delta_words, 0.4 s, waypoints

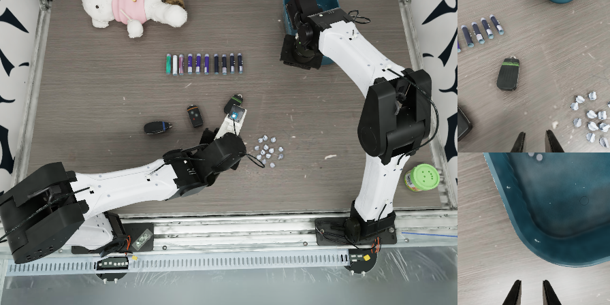R 191 786 503, 1 95 30, 97 6 -22, 20. L 17 769 284, 33 63 70, 89 3 -45, 20. Camera 861, 1 96 29, 100 -1 0

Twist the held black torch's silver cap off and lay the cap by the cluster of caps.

R right 2 up 18 away 1 tipaway 2 tipleft 1 close 1 L left 9 down 1 near 3 tipnear 1 open 1
